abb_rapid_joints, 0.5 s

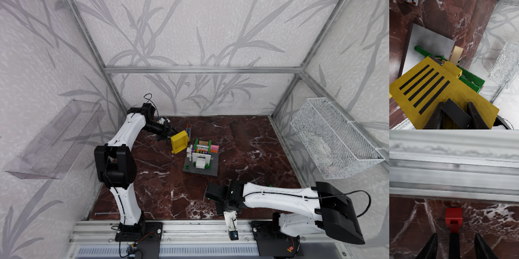R joints 70 86 51 -56 -3 -115, 75 -83 57, -5 0 -100, -7 100 0, 46. L joints -2 115 104 -74 54 -23, 394 151 211, 2 -81 -59, 28 -56 78, 28. Camera -51 61 800, 64 -1 -77, -1 -100 0
T_ROB_R: MoveAbsJ [69.5,86.4,50.7,-55.6,-2.7,-114.9], vmax, fine, tool0;
T_ROB_R: g_MoveTo 45.7;
T_ROB_L: MoveAbsJ [-2.3,115.0,104.3,-73.6,54.1,-22.9], vmax, fine, tool0;
T_ROB_L: g_MoveTo 28.4;

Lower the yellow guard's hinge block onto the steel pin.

T_ROB_R: g_MoveTo 45.8;
T_ROB_L: MoveAbsJ [-2.8,116.9,103.1,-75.2,56.9,-23.3], vmax, fine, tool0;
T_ROB_L: g_MoveTo 17.8;
